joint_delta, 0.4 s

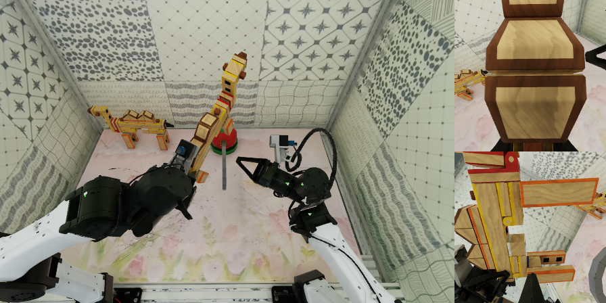R joints 16 54 41 30 -46 73, 263 -105 375, 44 88 18, 50 -7 -86, 0. L joints -75 84 110 -70 -48 -20, 211 28 402, 83 -28 -48, -42 -88 -21, 31. Camera -107 -68 869, 63 0 -77, -1 -100 0

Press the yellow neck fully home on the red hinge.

R496499514503488503500 L500500500501500500469
